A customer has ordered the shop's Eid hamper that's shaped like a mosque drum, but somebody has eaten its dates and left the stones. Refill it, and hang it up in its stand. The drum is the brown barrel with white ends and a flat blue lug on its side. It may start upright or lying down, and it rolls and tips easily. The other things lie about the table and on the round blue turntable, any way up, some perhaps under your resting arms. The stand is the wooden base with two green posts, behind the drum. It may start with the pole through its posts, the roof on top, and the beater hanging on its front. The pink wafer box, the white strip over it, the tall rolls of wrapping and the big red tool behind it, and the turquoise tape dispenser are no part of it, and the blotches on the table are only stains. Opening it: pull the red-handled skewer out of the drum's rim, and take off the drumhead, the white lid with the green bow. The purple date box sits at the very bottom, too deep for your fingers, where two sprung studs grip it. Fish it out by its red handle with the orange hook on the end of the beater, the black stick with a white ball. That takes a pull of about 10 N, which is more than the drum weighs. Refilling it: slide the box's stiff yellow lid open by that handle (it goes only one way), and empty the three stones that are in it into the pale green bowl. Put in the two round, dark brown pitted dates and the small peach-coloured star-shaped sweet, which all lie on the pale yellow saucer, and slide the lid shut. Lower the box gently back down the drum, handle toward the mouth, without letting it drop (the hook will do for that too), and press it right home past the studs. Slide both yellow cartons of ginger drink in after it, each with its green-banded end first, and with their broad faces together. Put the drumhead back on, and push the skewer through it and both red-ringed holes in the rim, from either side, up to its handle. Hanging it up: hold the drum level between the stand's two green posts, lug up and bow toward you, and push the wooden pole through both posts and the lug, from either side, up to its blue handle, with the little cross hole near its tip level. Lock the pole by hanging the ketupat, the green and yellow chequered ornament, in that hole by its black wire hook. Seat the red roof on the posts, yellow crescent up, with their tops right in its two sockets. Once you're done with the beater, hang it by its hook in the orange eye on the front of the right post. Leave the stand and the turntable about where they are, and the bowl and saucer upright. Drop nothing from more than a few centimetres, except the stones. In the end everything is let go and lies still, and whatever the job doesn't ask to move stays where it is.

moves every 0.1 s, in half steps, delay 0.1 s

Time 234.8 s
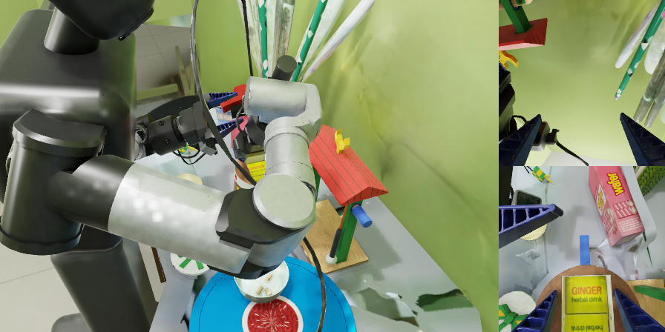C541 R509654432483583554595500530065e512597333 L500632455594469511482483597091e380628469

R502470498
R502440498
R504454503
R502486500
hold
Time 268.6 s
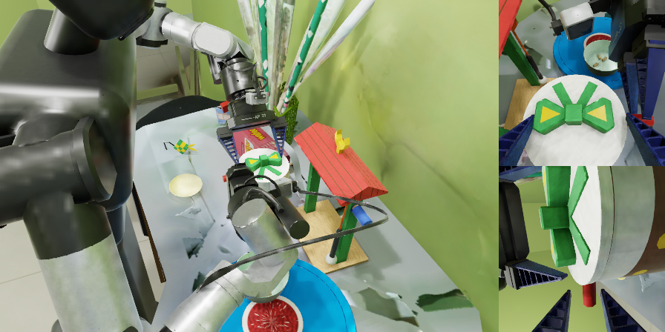C541 R494657419482535592510594466035e468637307 L512652424525558422405499469103e438601510

R479460464 L498452514
R489476480 L499470508
R495494493 L500490502
R498500500
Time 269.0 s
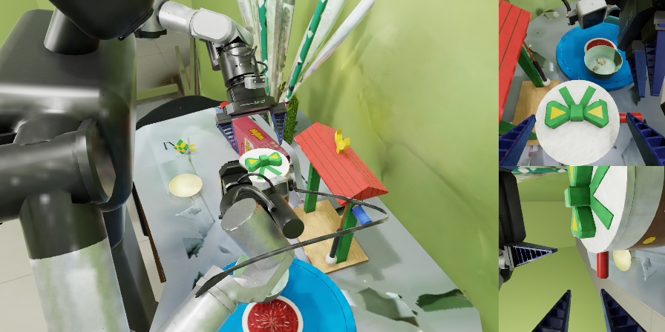C541 R491650413482535592510594466035e466634301 L511643427525558423405499469103e437595512

hold
hold
L525468496500500498460
L548438493500500500460
L537454494500500498460
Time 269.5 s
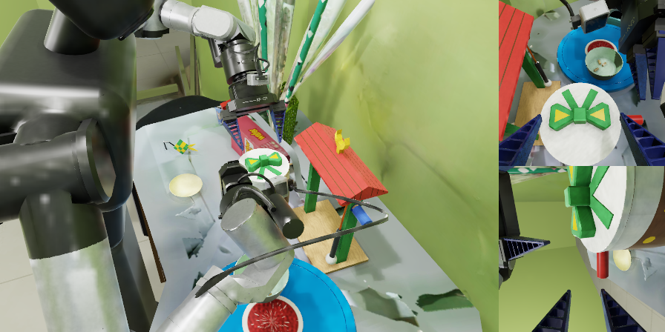C541 R491650413482535592510594466035e466634301 L512642427525559423405499469090e438595512

L512486498500500498475
L500502498500500500487
hold
hold
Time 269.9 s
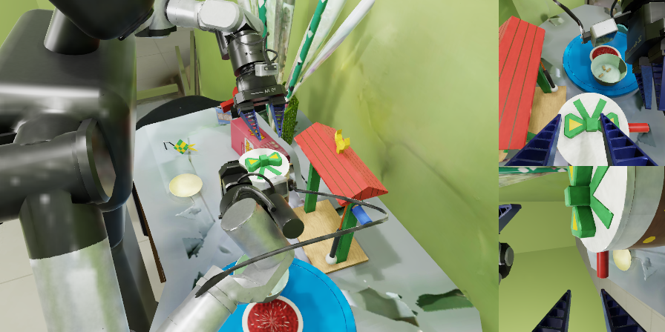C541 R491650413482535592510594466035e466634301 L517636426525558423405500469045e443594511

hold
L508500499e504502499
L528494502e519506493
L556488507500496498500e539508486
L576482506e554508478
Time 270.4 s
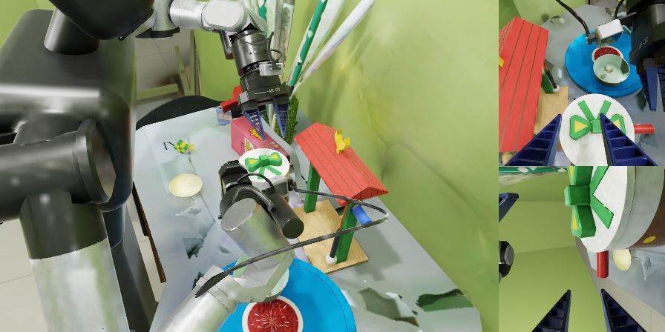C541 R491650413482535592510594466035e466634301 L521635426526558423405500468045e446595510

L587480502502496500500e569504471
L594476497e579496462
L591472490504498501500e582486454
L581470485506500503500e579480450
